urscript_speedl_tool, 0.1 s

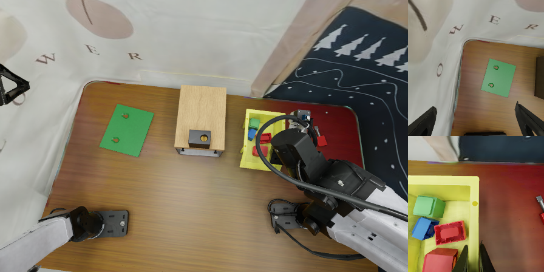R 242 530 136, 13 78 61, 99 -6 -13, 11. L -360 294 172, -1 88 48, 100 0 3, 92. Camera 609, 2 96 27, 100 -2 0

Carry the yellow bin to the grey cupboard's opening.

speedl(in_tool([-0.100, -0.019, -0.080, -0.08, 0.03, 0.18]), a=5) # right
rq_move(255) # right
speedl(in_tool([0.000, 0.000, 0.000, 0.00, 0.00, 0.00]), a=5) # left
rq_move(0) # left
